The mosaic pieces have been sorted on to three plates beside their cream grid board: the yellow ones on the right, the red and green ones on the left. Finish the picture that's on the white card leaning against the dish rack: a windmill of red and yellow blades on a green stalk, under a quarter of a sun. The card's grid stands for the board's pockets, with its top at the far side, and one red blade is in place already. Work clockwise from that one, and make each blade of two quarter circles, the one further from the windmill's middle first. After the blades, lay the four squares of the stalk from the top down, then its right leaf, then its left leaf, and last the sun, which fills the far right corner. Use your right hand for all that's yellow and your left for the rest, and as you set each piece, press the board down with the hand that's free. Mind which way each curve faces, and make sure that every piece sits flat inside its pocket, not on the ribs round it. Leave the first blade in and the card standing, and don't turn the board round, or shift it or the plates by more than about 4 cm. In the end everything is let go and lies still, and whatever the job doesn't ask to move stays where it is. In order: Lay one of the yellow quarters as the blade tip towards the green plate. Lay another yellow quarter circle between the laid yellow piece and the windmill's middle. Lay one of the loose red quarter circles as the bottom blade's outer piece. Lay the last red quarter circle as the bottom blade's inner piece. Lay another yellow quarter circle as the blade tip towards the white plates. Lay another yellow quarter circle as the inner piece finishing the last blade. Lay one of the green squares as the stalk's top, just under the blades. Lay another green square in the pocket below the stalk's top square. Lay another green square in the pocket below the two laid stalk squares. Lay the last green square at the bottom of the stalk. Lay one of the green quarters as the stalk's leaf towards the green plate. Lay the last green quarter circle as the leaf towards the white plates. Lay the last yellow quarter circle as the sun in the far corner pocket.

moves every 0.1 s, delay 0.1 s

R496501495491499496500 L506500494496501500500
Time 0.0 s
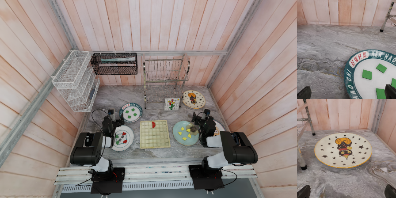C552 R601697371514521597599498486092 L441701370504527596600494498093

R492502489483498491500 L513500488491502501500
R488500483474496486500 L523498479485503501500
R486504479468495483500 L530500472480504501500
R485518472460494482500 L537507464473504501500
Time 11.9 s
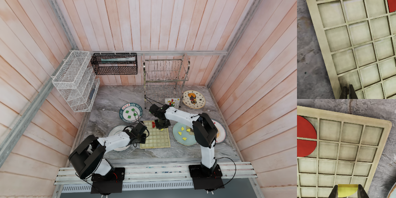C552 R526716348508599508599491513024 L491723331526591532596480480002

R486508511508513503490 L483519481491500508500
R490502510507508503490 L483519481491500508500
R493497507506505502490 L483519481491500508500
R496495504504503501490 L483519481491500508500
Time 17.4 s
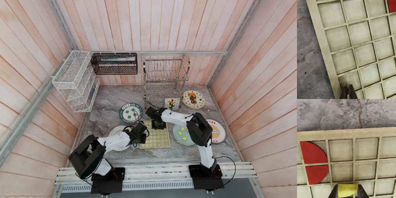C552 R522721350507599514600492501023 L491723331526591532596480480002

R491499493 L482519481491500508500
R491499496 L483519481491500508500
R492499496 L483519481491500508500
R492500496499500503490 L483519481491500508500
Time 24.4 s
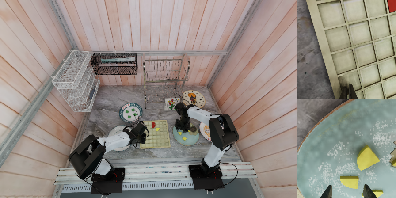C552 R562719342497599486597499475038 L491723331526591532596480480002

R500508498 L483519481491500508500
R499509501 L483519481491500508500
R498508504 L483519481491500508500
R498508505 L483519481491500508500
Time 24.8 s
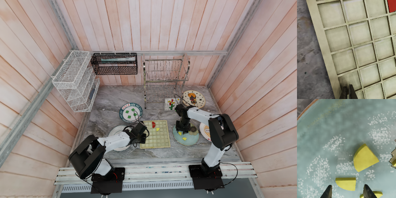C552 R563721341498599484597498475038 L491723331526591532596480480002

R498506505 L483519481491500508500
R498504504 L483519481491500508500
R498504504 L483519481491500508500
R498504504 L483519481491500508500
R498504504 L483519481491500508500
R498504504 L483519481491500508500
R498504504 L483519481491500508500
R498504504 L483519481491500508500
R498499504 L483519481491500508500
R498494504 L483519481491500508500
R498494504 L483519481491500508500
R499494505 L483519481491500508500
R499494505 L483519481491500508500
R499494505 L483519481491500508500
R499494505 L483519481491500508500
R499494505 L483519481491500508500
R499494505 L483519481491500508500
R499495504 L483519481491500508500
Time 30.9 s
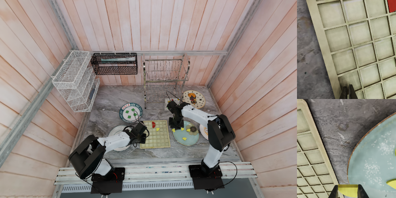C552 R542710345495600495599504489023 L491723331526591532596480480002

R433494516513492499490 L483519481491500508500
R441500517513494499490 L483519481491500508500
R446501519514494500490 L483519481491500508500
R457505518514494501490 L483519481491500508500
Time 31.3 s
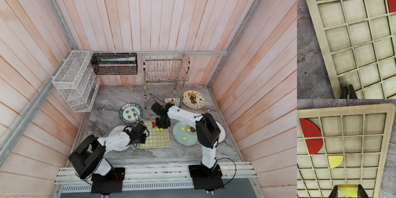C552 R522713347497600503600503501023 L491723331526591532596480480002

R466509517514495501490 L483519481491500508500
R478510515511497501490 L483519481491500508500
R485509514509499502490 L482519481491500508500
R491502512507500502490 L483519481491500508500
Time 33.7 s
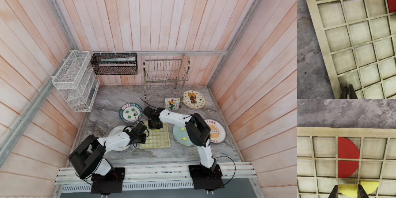C552 R513719350497599514600502507023 L491723331526591532596480480002

R499498501 L483519481491500508500
L483519481491500508500
L483519481491500508500
L483519481491500508500
R498500501 L483519481491500508500
R497500500 L483519481491500508500
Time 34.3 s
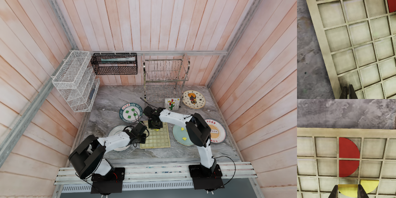C552 R513719351496599514600503507023 L491723331526591532596480480002

R498501500 L483519481491500508500
R499503499 L483519481491500508500
R500506498 L483519481491500508500
R500508498 L482519481491500508500
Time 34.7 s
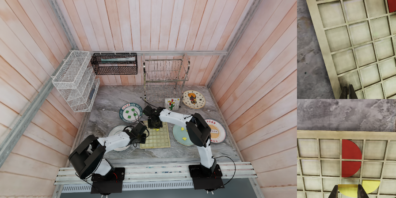C552 R512718351495599515600504507023 L491723331526591532596480480002

R500510498 L483519481491500508500
R500511498 L483519481491500508500
R501511497 L483519481491500508500
R502512496 L482519481491500508500
R503512496 L483519481491500508500
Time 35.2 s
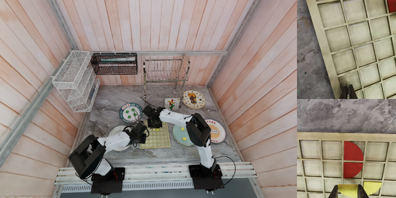C552 R512718352494599516600505507023 L491723331526591532596480480002

R503512495498500498490 L483519481491500508500
R503512495498500498490 L483519481491500508500
R504512495498500497490 L482519481491500508500
R504511495498499497490 L483519481491500508500
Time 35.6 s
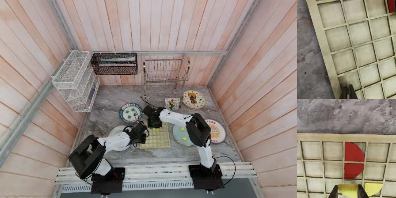C552 R512718352494599516600505506023 L491723331526591532596480480002

R503510496498499498490 L483519481491500508500
R503509496 L483519481491500508500
R502507498 L482519481491500508500
R500505499 L483519481491500508500
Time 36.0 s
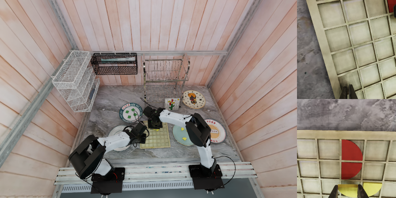C552 R512720351495599515600504507023 L491723331526591532596480480002

R500503499 L483519481491500508500
R499502500 L483519481491500509500
L483519481491500508500
L483519481491500508500
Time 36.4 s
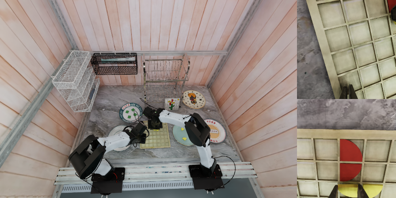C552 R513721350496599514600503507023 L491723331526591532596480480002

L483519481491500508500
L483519481491500508500
R501499498499500499490 L482519481491500508500
R502500496 L483519481491500508500
R503500494498500498490 L483519481491500508500
R504500493498500497490 L483519481491500508500
R504500493498500497490 L483519481491500508500
R503500494498500497490 L482519481491500508500
R504500496 L483519481491500508500
R504500497 L483519481491500508500
R504500497 L483519481491500508500
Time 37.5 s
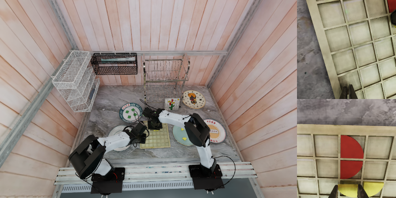C552 R513721349497599513600502508023 L491723331526591532596480480002

R504500498 L483519481491500508500
R503500498 L483519481491500508500
R503500498 L483519481491500508500
R503500498 L482519481491500508500
R503500498 L483519481491500508500
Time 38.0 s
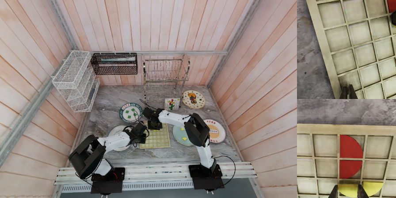C552 R513721349498599513600501507023 L491723331526591532596480480002

R502500498 L483519481491500508500
R502500498 L483519481491500508500
R501500498 L482519481491500508500
L482519481491500508500
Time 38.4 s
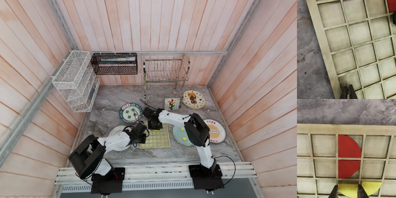C552 R513721349498599513600501507023 L491723331526591532596480480002

R501500498 L483519481491500508500
R501500498 L483519481491500508500
L483519481491500508500
L483519481491500508500
L483519481491500508500
L483519481491500508500
L482519481491500509500
L483519481491500508500
L483519481491500508500
L483519481491500508500
L483519481491500508500
L482519481491500508500
L483519481491500508500
R501500499499500500514 L483519481491500508500
R501500499499500500512 L483519481491500508500
R501500500500500500508 L483519481491500508500
R494499507503500503500 L483519481491500508500
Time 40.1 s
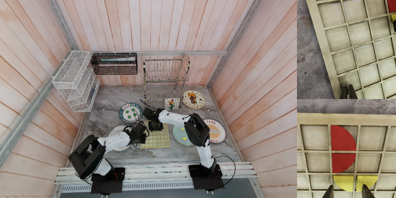C552 R515721347502600508600498507035 L491723331526591532596480480002

R492499510504500504500 L483519481491500508500
R492499510504500504500 L482519481491500508500
R493499508504500503500 L482519481491500508500
R495499506503500502500 L483519481491500508500
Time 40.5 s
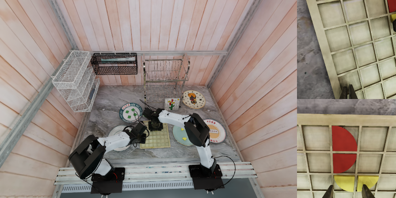C552 R514721348499599510600500507035 L491723331526591532596480480002

R498500504 L483519481491500508500
R500500502 L483519481491500508500
L483519481491500508500
R502500501 L483519481491500508500
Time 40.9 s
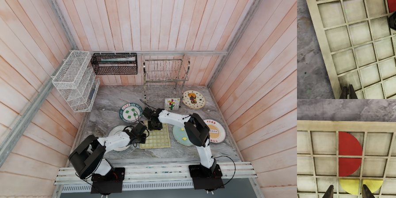C552 R513721349498599512600501507035 L491723331526591532596480480002

R502500500 L483519481491500508500
R502500500 L482519481491500508500
L483519481491500508500
R501492500 L482510481491500508500
R501483500 L483502481491500508500
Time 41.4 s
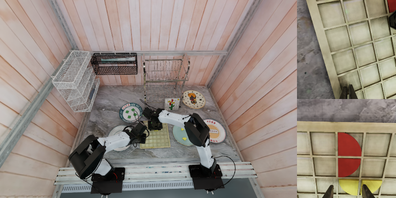C552 R513721349498599512600501507035 L491723331526591532596480480002

R506472495500502502500 L478488483490501510508
R509461491501503504500 L475475485488501511508
R521459480502506507500 L463466495486503513516
R532462468502509510500 L454461508485505513511
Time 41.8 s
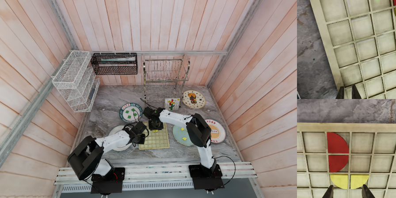C552 R516715347498599513600501506035 L486719328518596522597486481014

R541476458501512511500 L443466516483508513516
R540486457501513514500 L437476515480512514511
R533497463502513515489 L438491508477514515515
R527502468502513516489 L444497505477516513510
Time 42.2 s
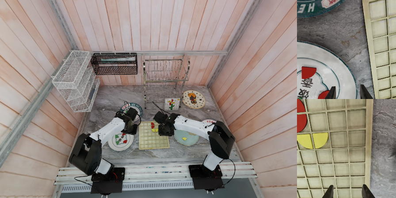C552 R534711331494599513600507495030 L468711339506600508598496483034

R514509479502512515483 L457505501479515511506
R506514486502510514488 L466510501482514509500
R497515496502507512487 L479513497488511506500
R493514501502505510492 L488512497493508504500
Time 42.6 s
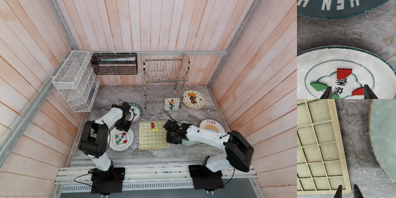C552 R542718323488598514598514486008 L457716340497599487596499473039

R489504505502503509500 L493503498498505502500
R489498506502502508500 L495500498499503501500
R491496505501502506505 L496499498
R494497503500502504505 L496498498
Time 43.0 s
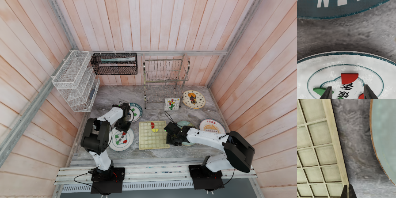C552 R540719324484597517597519485001 L456718340496599486595500469039

R496498501500502504500 L496497498
R496498501499501503500 L496497498
R497498501 L496497498
R498498500 L497497497
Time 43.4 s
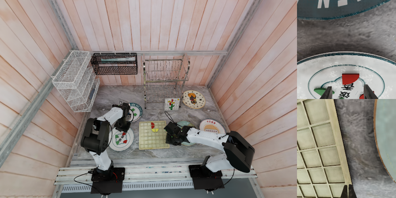C552 R540719324482597516597520484001 L456718340496599486595500468039

R498498500 L498498498
R498498500 L499498498
R498498501 L500498500
R499498501
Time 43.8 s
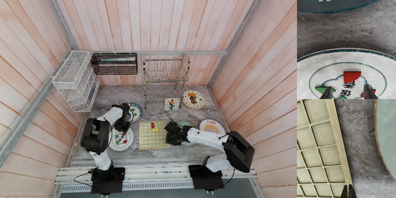C552 R539719324482597516596521484001 L455718339495599485595500468039

R499498501 L501498501
R499498501 L501498502
R499498501 L501498502
R499498501 L501499502
R499498501 L501499502
R499498501 L501499502
R499498501 L501499502
L501499502
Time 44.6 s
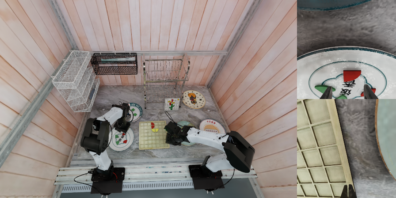C552 R539719324481597516596521484001 L455718339495599485595500468039

L501499502
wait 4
R497505498 L506504504502500499500
R493510497 L512509508504500499500
R494511498 L512511508504500499500
R496513499 L509512505
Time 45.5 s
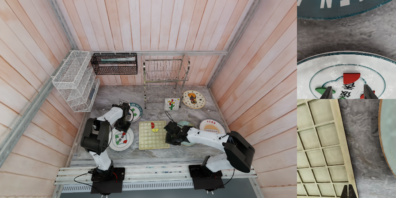C552 R538719324480597517596523484001 L457718341496599489595500468039

R500515499 L504512500
R502516499 L501512497
R503518497 L500512494497499501500
R504520496 L499512492496500501500
